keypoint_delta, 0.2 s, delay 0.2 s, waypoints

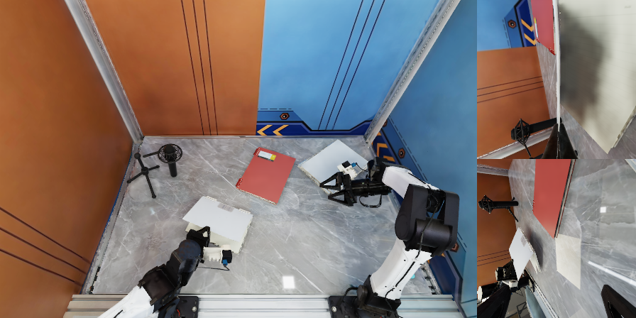R 329 772 473, -82 54 20, 54 84 -5, 94. L -110 783 329, 28 40 87, -16 92 -37, 2. Camera 890, 0 77 63, 100 0 0

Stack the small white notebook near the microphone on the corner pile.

R459511488489470454474490458 L506492492560494473561502468
